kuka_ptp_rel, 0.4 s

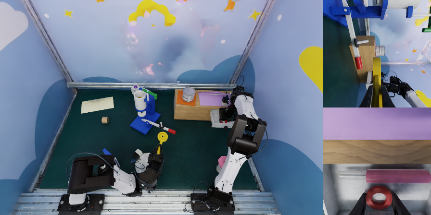R joints -18 118 101 -65 -3 -17, 411 -440 108, 16 0 -99, -4 -100 -1, 39. L joints -81 113 39 72 -68 -92, 214 -54 154, 97 -23 0, 0 0 100, 13. Camera -131 -47 880, 63 -2 -77, -1 -100 2

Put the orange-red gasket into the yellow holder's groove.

R: PTP_REL {A1 1.63, A2 -7.35, A3 1.68, A4 -6.20, A5 -3.52, A6 -0.99}
R: GRIP(33.9)
L: GRIP(0.0)
